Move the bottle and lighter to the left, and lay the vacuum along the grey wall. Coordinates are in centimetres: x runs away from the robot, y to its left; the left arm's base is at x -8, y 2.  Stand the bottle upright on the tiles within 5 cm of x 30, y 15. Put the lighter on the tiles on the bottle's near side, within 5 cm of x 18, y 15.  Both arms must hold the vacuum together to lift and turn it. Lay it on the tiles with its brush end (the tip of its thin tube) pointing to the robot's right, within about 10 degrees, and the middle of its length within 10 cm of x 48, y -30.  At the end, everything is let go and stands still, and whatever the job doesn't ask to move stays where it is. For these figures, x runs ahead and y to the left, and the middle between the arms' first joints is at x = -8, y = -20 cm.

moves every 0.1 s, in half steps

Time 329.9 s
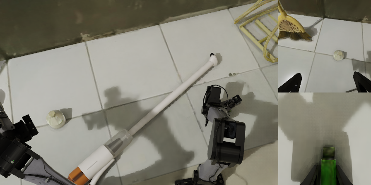C564 R599801369554579528544502410028 L400711324465567566588500547092

R490526478489500506490
R490526476489500506490
R490526476487500506490
R490526476487500506495
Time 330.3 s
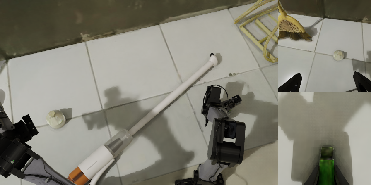C564 R598801369554579528544502410023 L400711324465567566588500547092

R490526476487500506495
R490526476487500506495
R490526476487500506505
R492524478489500506500
R492524478489500506500
R492524478489500506500
R492524478489500506500
R492524478489500506500
R492524478489500506500
R492524478489500506500
R492524478489500506500
R492524478489500506500
R492524478489500506500
R492524478489500506500
R492500478489500506500
R492476478489500506500
R480434476489490506500
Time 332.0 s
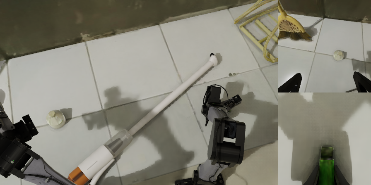C564 R598800368553581526544500410024 L400711324465567566588500547092

R470392476491482504500
R439366478498472502500
R414354490506466499500
R398386491506462499500
